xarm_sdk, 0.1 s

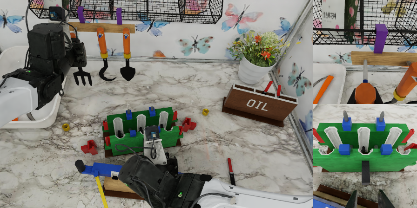R 261 -32 110, 78 12 -62, 16 -99 1, 31. L 544 189 251, 96 -1 -30, -1 -100 1, 20. Camera 1 -4 698, 59 -7 -80, -3 -100 6
right.set_servo_cartesian([261.5, -32.2, 110.2, 179.4, -51.8, 9.8])
right.set_gripper_position(274)
left.set_servo_cartesian([543.6, 189.2, 250.9, 178.4, -72.8, 1.1])
left.set_gripper_position(180)

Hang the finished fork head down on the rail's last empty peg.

right.set_servo_cartesian([261.5, -32.3, 110.4, 179.5, -51.8, 9.7])
right.set_gripper_position(279)
left.set_servo_cartesian([544.4, 189.2, 252.1, 177.8, -73.0, 1.7])
left.set_gripper_position(0)
